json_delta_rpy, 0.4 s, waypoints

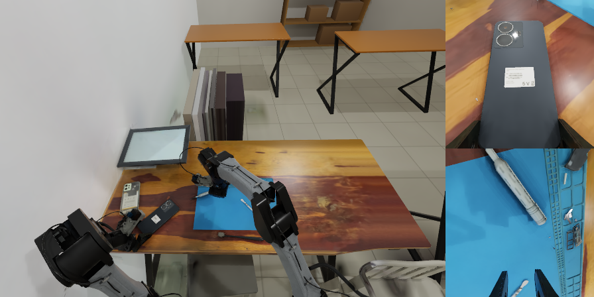R 406 43 66, 18 0 -98, 96 -24 17, 28. L 267 351 10, 57 -52 -64, -67 -74 0, 77. Camera -67 5 823, 69 3 -72, 2 -100 -3

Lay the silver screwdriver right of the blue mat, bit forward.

{"right": {"position": {"x": 17.4, "y": 53.5, "z": -6.9}, "rotation": {"roll": -2.4, "pitch": -1.3, "yaw": 28.2}}, "left": {"position": {"x": 0.0, "y": 0.0, "z": 0.3}, "grip": 0.39}}
